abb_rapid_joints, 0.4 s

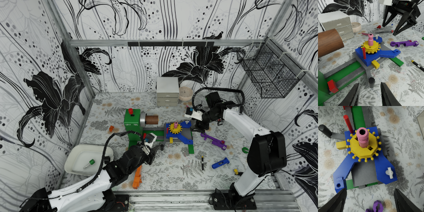R joints 13 98 79 -52 -28 -59, 354 -141 151, 17 53 -83, 97 -24 5, 75. L joints -52 51 21 7 -10 -6, 222 76 168, 71 -60 -37, -64 -76 0, 31. Camera -125 60 884, 64 -1 -77, -1 -100 0
T_ROB_R: MoveAbsJ [13.3,98.5,79.0,-51.9,-28.5,-58.6], vmax, fine, tool0;
T_ROB_R: g_MoveTo 74.8;
T_ROB_L: MoveAbsJ [-52.5,51.1,21.4,7.0,-9.9,-6.1], vmax, fine, tool0;
T_ROB_L: g_MoveTo 31.0;

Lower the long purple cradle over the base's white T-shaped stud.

T_ROB_R: MoveAbsJ [9.4,90.9,67.7,-56.0,0.1,-53.5], vmax, fine, tool0;
T_ROB_R: g_MoveTo 53.0;
T_ROB_L: g_MoveTo 30.2;
